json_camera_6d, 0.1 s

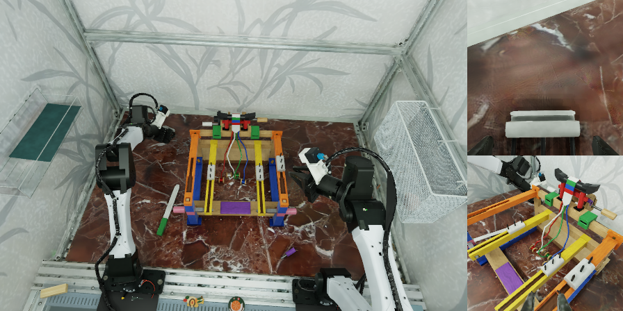R 174 48 786, -68 -30 66, 68 -60 42, 17. L -304 -107 1224, 32 -9 94, 88 39 -26, 79. Camera 967, 0 -57 -82
{"right": {"position": [0.174, 0.048, 0.786], "rotation": [-0.272, -0.738, -0.618, 0.676, -0.604, 0.423], "gripper": 0.017}, "left": {"position": [-0.304, -0.107, 1.224], "rotation": [0.344, -0.917, -0.200, 0.884, 0.388, -0.262], "gripper": 0.079}}

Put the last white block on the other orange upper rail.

{"right": {"position": [0.174, 0.048, 0.786], "rotation": [-0.272, -0.738, -0.617, 0.677, -0.603, 0.422], "gripper": 0.017}, "left": {"position": [-0.301, -0.109, 1.232], "rotation": [0.331, -0.922, -0.200, 0.889, 0.376, -0.261], "gripper": 0.080}}
